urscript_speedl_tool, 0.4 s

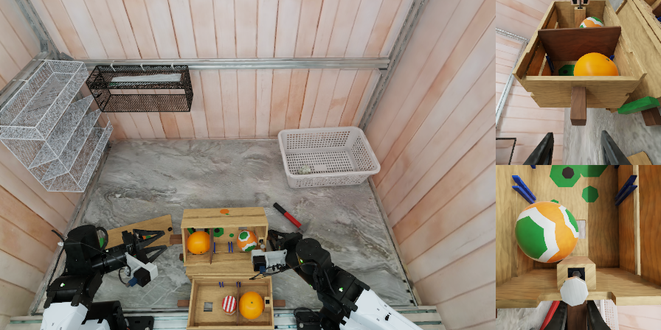R 70 723 328, -54 38 75, 4 -88 47, 16. L -237 694 296, 83 27 49, -3 89 -45, 43. Camera 882, 0 77 63, 100 0 0

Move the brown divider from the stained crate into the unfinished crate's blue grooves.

speedl(in_tool([0.000, 0.000, 0.000, 0.00, 0.00, 0.00]), a=5) # right
rq_move(255) # right
speedl(in_tool([0.021, -0.001, 0.044, -0.01, 0.02, -0.01]), a=5) # left
rq_move(136) # left
